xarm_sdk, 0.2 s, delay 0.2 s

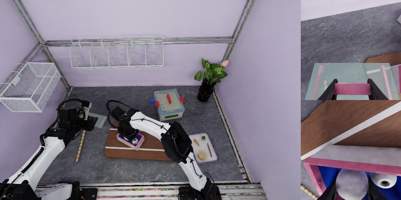R 289 67 63, 9 17 -98, -52 -83 -19, 47. L 349 254 168, 74 -20 -64, -27 -96 -1, 46. Camera -118 -63 881, 64 -1 -77, -2 -100 -1
right.set_servo_cartesian([288.6, 66.5, 62.9, -168.8, 0.7, -32.1])
right.set_gripper_position(441)
left.set_servo_cartesian([348.7, 253.8, 168.3, -178.9, -50.5, -16.7])
left.set_gripper_position(426)

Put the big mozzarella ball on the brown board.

right.set_servo_cartesian([290.2, 63.3, 150.2, -164.9, -0.2, -32.5])
right.set_gripper_position(29)
left.set_servo_cartesian([348.7, 253.8, 168.4, -178.9, -50.5, -16.7])
left.set_gripper_position(7)
